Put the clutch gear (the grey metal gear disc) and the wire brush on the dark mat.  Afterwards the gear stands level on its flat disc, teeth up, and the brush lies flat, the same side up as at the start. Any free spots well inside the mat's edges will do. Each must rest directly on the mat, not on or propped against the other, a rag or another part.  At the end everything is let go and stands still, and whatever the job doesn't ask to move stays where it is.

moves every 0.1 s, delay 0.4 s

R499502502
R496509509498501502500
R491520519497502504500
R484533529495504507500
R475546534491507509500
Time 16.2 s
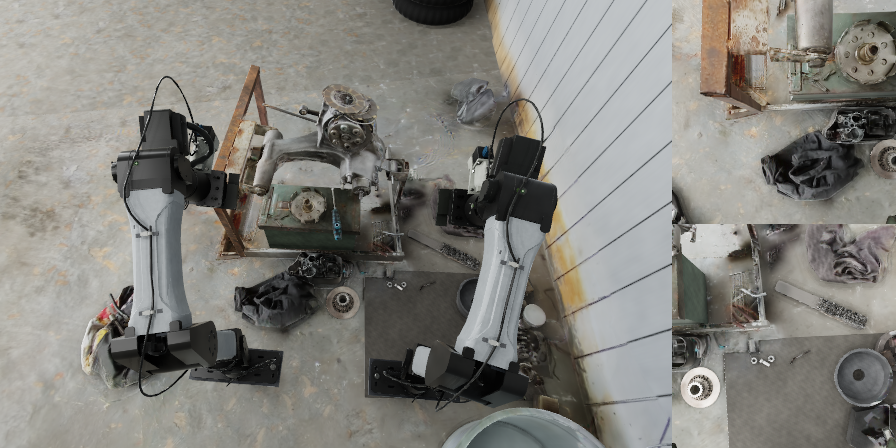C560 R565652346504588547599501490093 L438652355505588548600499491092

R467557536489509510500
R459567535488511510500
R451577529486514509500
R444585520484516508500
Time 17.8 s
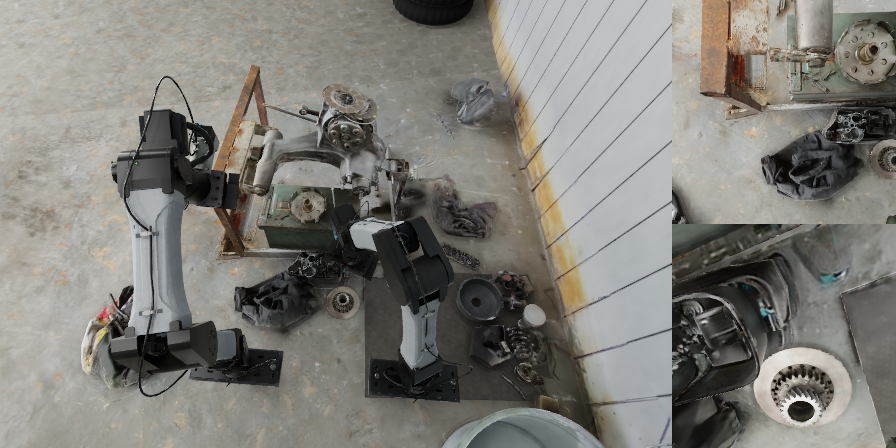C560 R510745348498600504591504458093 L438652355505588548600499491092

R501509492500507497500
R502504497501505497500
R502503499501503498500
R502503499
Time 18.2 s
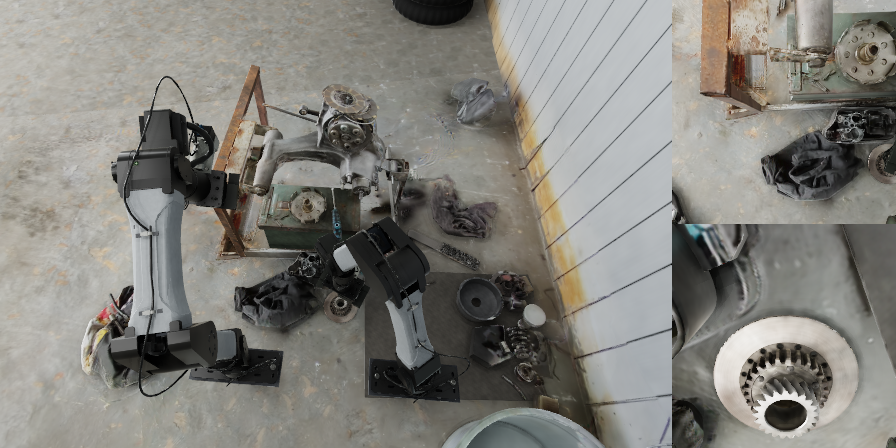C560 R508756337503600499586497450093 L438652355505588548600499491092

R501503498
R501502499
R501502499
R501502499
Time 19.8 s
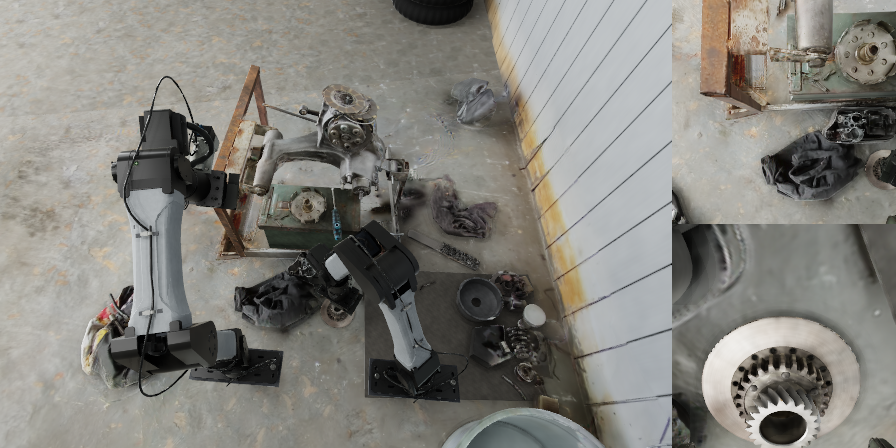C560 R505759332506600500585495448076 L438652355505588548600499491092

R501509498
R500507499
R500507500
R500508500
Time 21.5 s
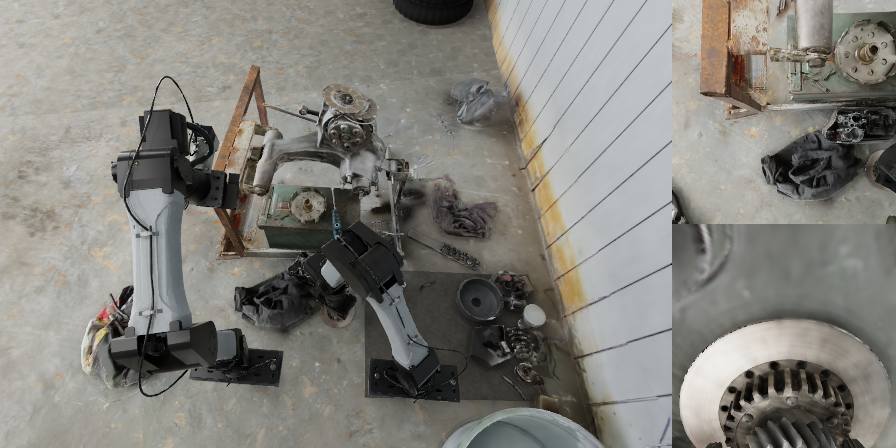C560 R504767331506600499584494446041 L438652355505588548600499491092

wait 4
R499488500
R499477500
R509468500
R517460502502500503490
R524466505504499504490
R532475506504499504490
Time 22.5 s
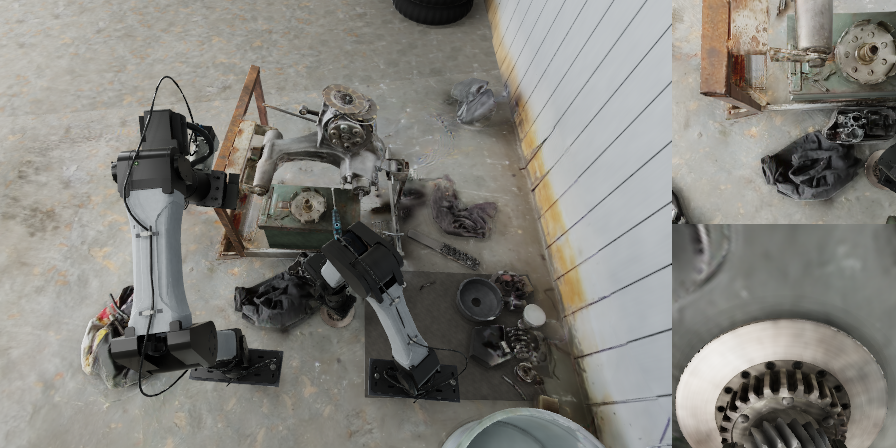C560 R505767330508600498584492446041 L438652355505588548600499491092

R528485503503497503490
R529488503502496502490
R530488505504496503490
R527488507505496503490
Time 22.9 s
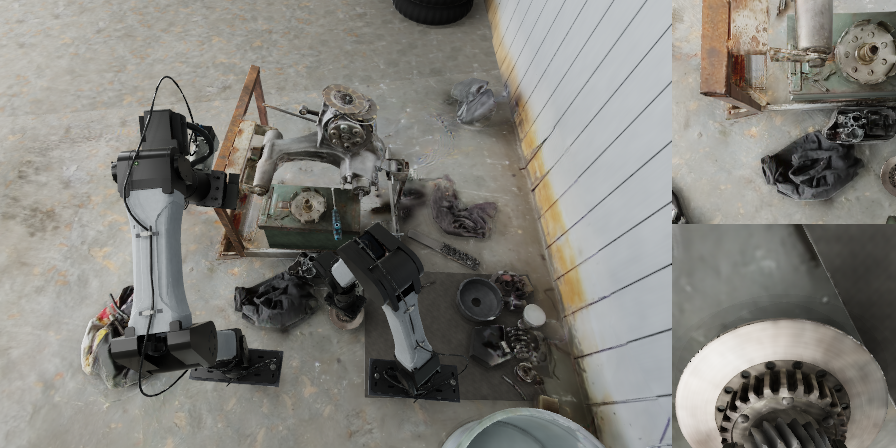C560 R515759326508600497583492444041 L438652355505588548600499491092

R529488505504496503490
R532489505504495502490
R529489506504496502490
R530490505504495502490
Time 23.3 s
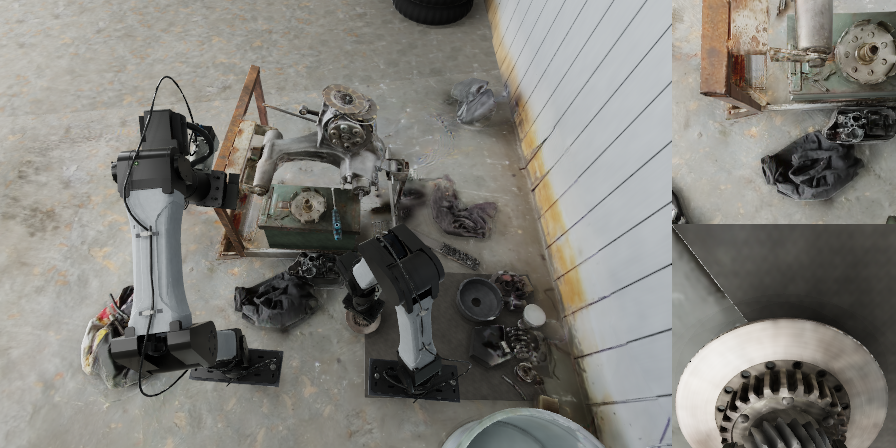C560 R526758324508600496582491444041 L438652355505588548600499491092

R531491506504494502490
R526492506504495502490
R520499506504494501490
R515504508505494501490
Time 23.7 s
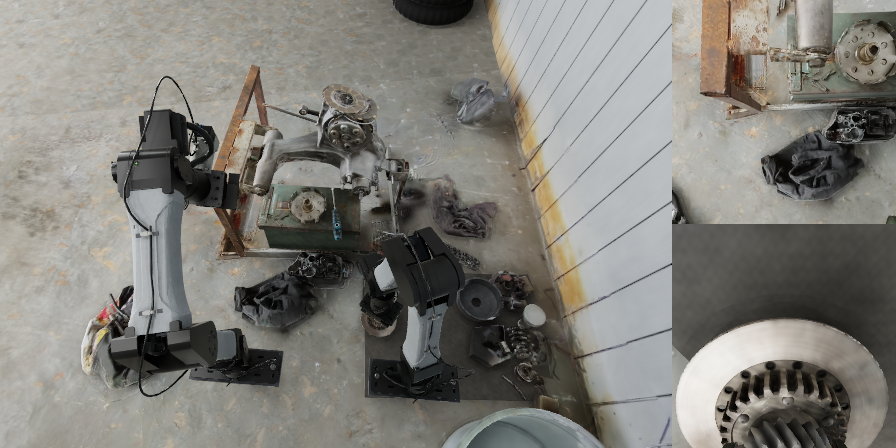C560 R537757321507600495582492443041 L438652355505588548600499491092

R515506506503495501490
R511509501500496500490
R507510499500496500490
R503508501501497500490
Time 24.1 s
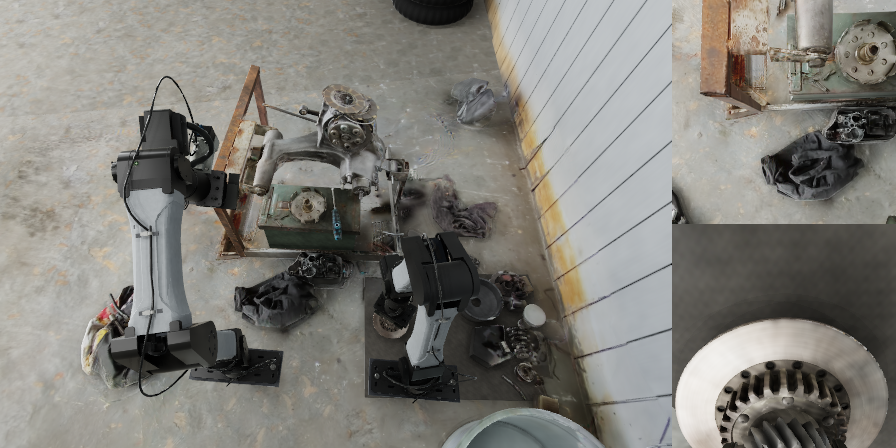C560 R545757322505600499583495444041 L438652355505588548600499491092

R503507502
R503505502
R503505502
R503505503
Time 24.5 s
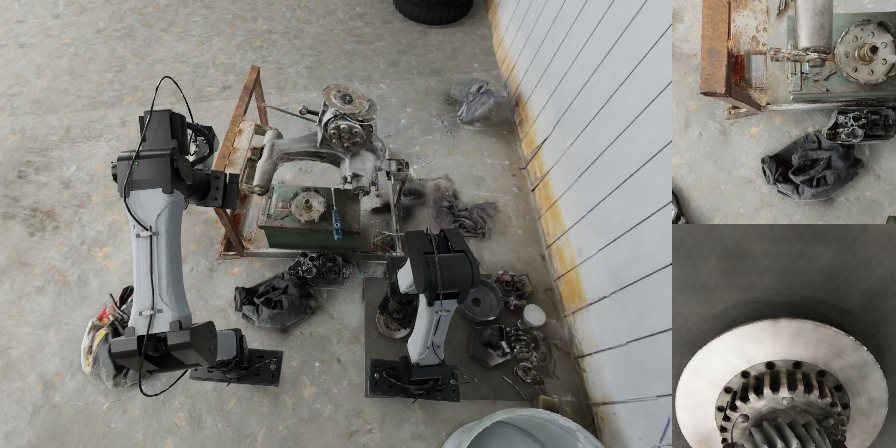C560 R547761322505600499584495446041 L438652355505588548600499491092

R503505503
R503502503
R502500503
R502499504
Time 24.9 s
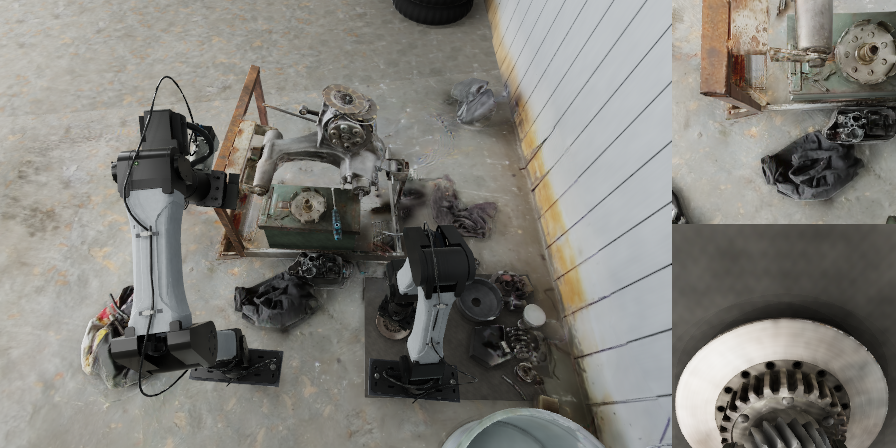C560 R547763321505600499584495446041 L438652355505588547600499491092

R502499504
R502500504
R502500504
R502499504
R502499503
R502499503
R502499503
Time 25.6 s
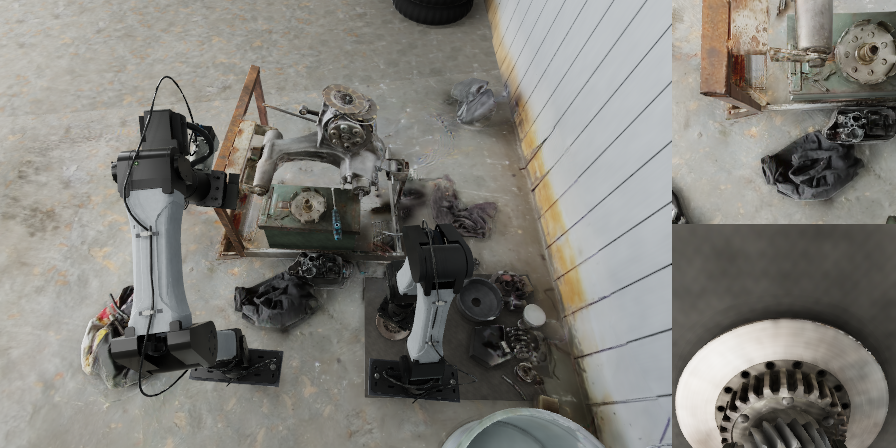C560 R547764321505600499584495446041 L438652355505588547600499491092

R502499503
R502499503
R502500503
R502499503501499500514
R502499503501499500513
R502499503500499500510
hold
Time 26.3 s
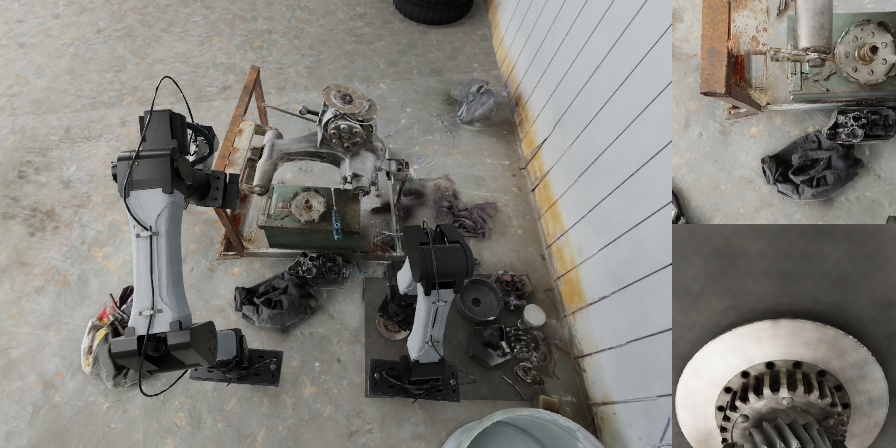C560 R547764321505600499584495446041 L438652355505588547600499491092

R499499502
R499499503
R498485503501505500500
R498471503501510500500
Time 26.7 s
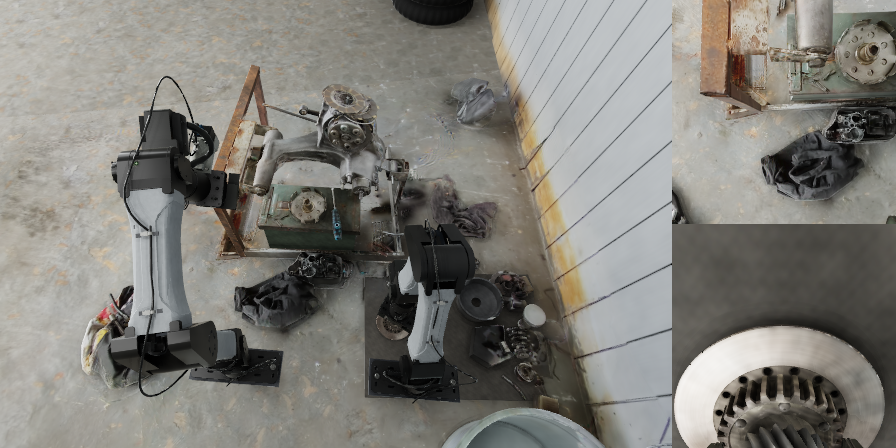C560 R548764322505600499585495447053 L438652355505588547600499491092

R500460512504517500500
R502458519506523500500
R509466529507526500500
R515473536507529500500
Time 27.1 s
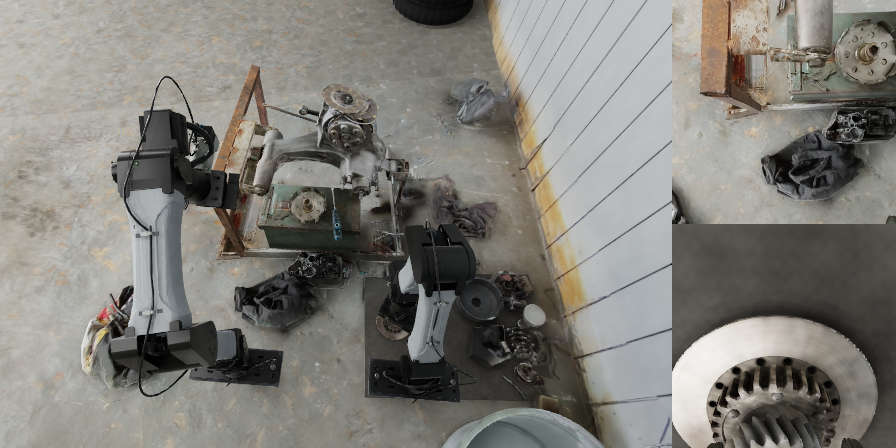C560 R548761320505600495584493446053 L438652355505588547600499491092

R521484540505529500500
R523491540505528500500
R524498539503527500500
R523501533501527500500
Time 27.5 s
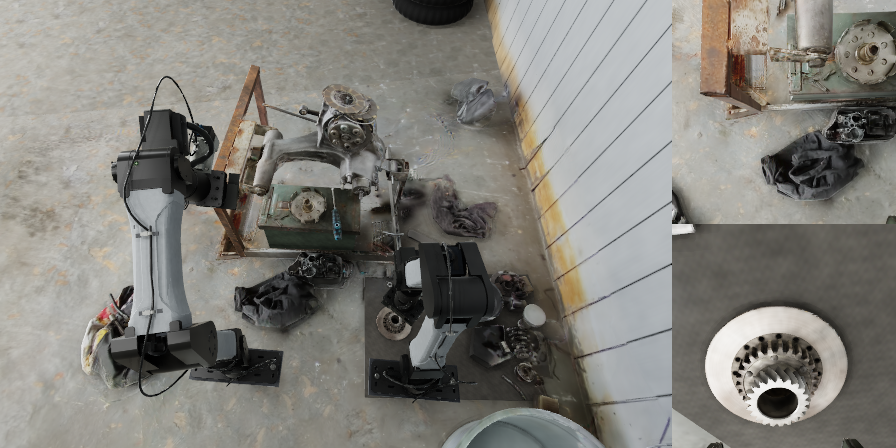C560 R552748327505600498567495426053 L438652355505588547600499491092

R523502534501527500500
R523501535501527500500
R524501535501528501500
R525501535501528501500
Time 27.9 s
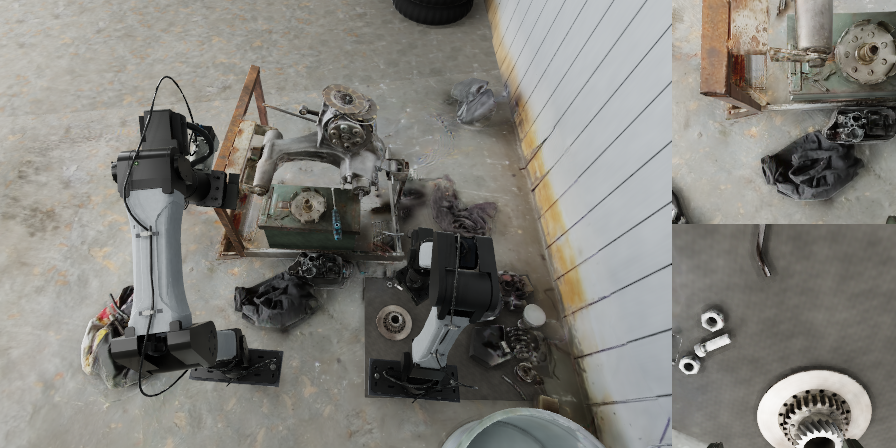C560 R560747339505600500547498412053 L438652355505588547600499491092

R524502535501528500500
R523502536502528500500
R523502535502528501500
R524502535501529501500
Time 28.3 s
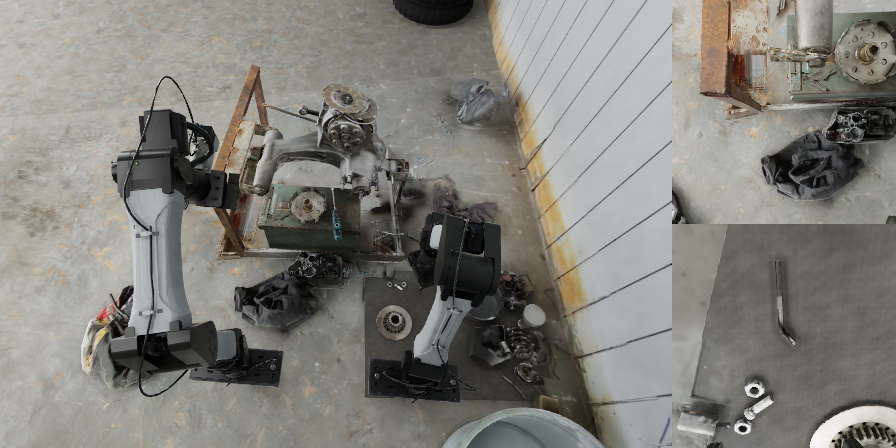C560 R569747350505600500523499403053 L438652355505588547600499491092

R525503535501529501500
R523504536501529501500
R521505533501528501500
R518506529502525501500
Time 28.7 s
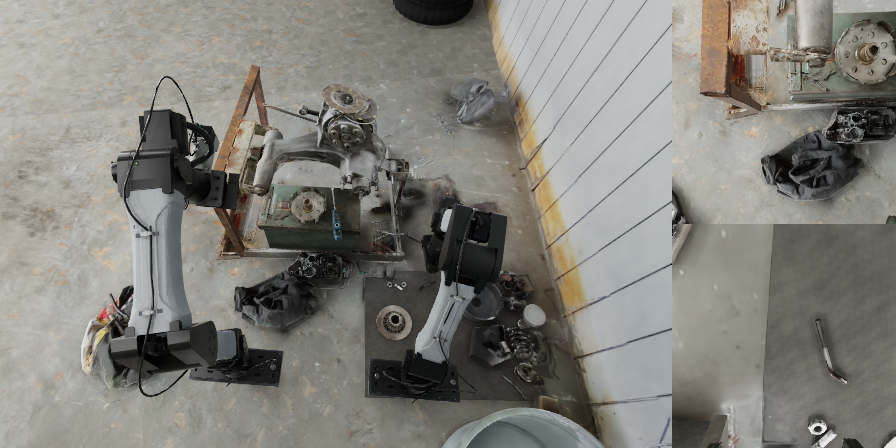C560 R577747362505600500497500400053 L438652355505588547600499491092

R515506523501522501500
R508505513500515501500
R506509510500512501500
R505511508500511501500
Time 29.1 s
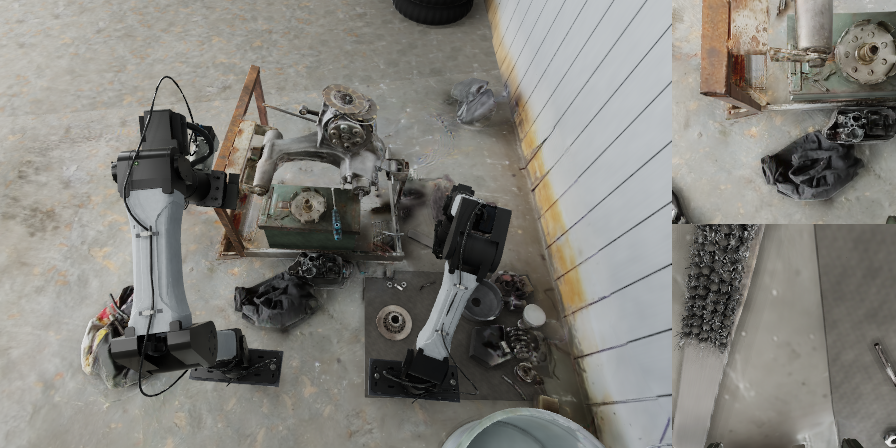C560 R586748373505600500472501404053 L438652355505588547600499491092

R505513508500510501500
R505512506499509501500
R504510506500508501500
R504509506500507501500
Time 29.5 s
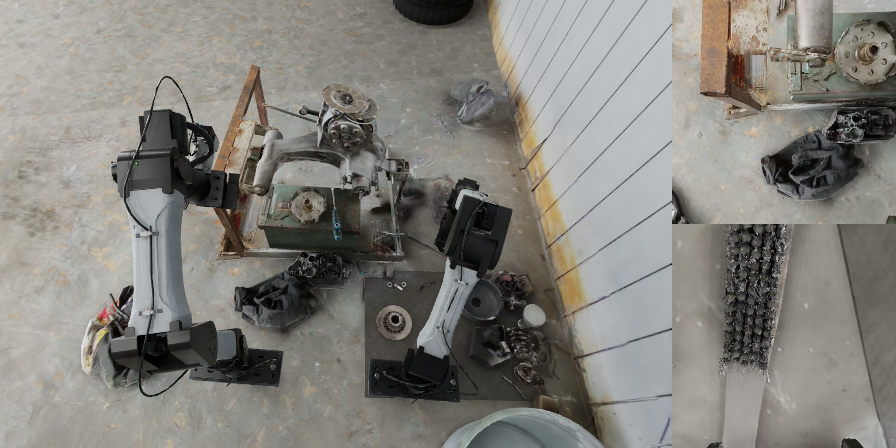C560 R589749378505600501461502408053 L438652355505588547600499491092

R504509505500507501500
R504510506500507501500
R502508504499506501500
R500507501499505501500
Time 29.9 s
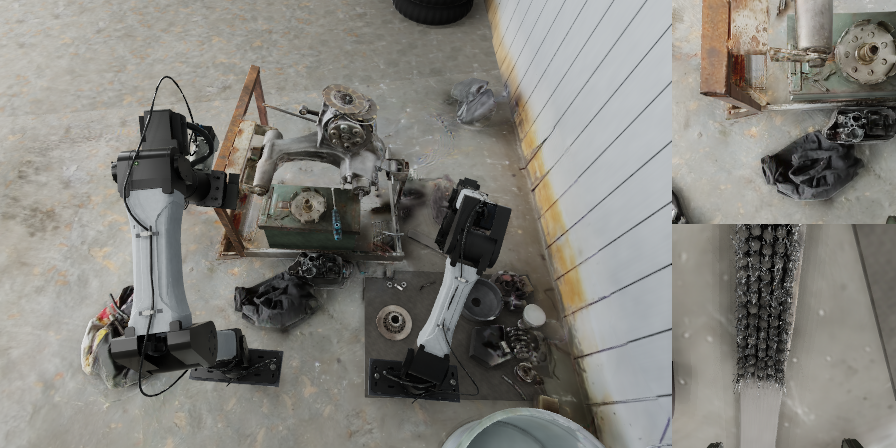C560 R590751380505600500456503410053 L438652355505588547600499491092

R500505500499504501500
R499505500499504501500
R499505500499503501500
R499505500499503501500
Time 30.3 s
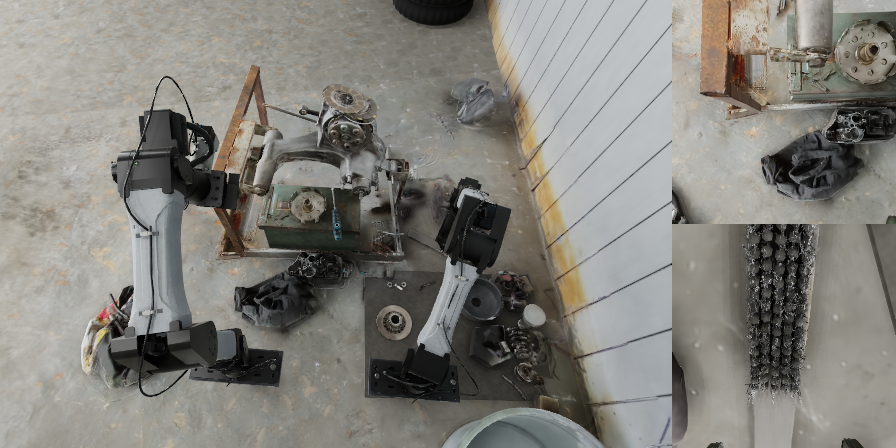C560 R591753381505600500453503412053 L438652355505588547600499491092

R499504499
R499502500
hold
hold
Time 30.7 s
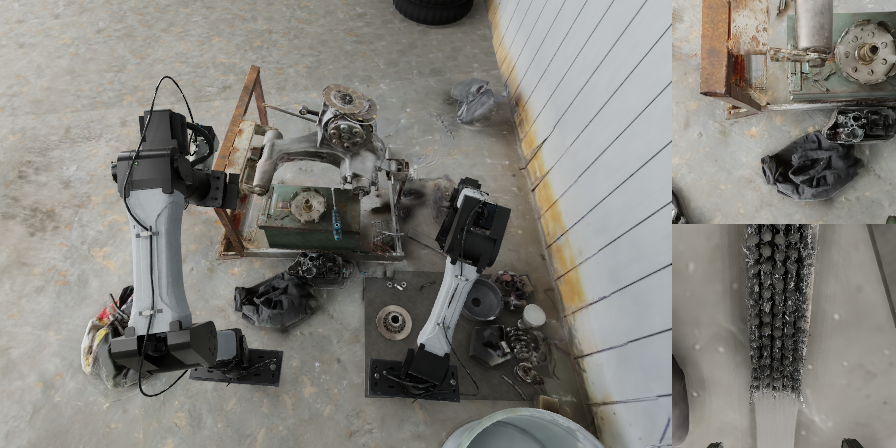C560 R591753381505600500451502413053 L438652355505588547600499491092

hold
hold
hold
R506504499501501501500
